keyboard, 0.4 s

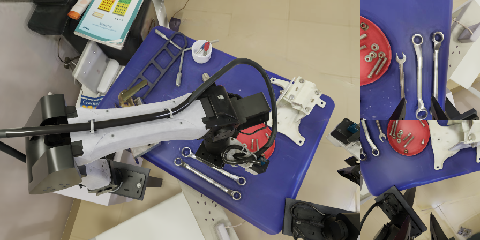R 294 480 38, -19 96 20, 71 -1 70, 23. L 43 573 73, 11 95 -28, -50 -19 -85, 31. Camera 664, -10 95 30, 99 10 0

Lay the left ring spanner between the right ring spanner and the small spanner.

L> d1 r19
